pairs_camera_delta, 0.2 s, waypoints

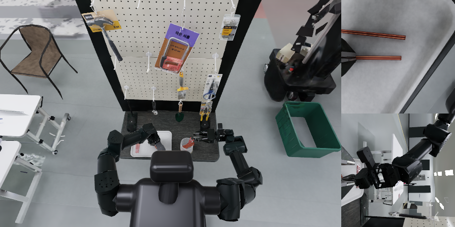R 162 147 1305, -99 2 12, 5 -83 56, 24. L -126 226 1510, -6 44 89, -85 44 -28, 3. Camera 1394, -2 -56 -83

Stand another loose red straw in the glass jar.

R: position x=+0 y=+0 z=+0 rotation rx=+0.0 ry=-0.1 rz=+0.0 grip=-1 | L: position x=+1 y=-14 z=-18 rotation rx=+0.3 ry=+0.2 rz=-0.1 grip=-3
